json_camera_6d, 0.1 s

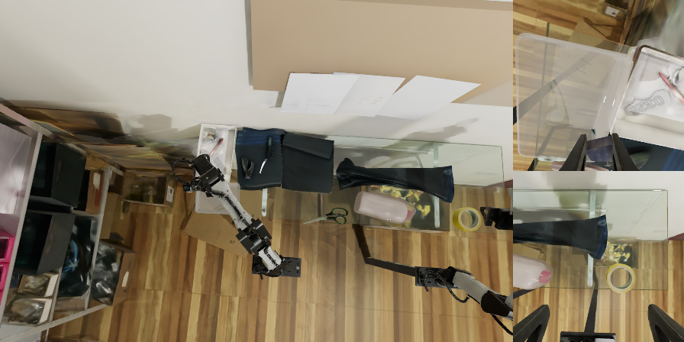R 845 139 1175, 2 -29 96, 100 5 0, 94. L -181 62 1378, -14 16 98, -19 -97 14, 24. Camera 1499, 0 -19 -98
{"right": {"position": [0.845, 0.139, 1.175], "rotation": [0.050, -0.954, -0.295, 0.999, 0.053, -0.001], "gripper": 0.094}, "left": {"position": [-0.181, 0.062, 1.378], "rotation": [-0.973, 0.162, -0.166, -0.185, -0.973, 0.137], "gripper": 0.024}}

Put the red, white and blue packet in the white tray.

{"right": {"position": [0.845, 0.139, 1.175], "rotation": [0.050, -0.954, -0.295, 0.999, 0.052, -0.001], "gripper": 0.094}, "left": {"position": [-0.206, 0.024, 1.387], "rotation": [-0.927, 0.287, -0.241, -0.308, -0.950, 0.056], "gripper": 0.000}}
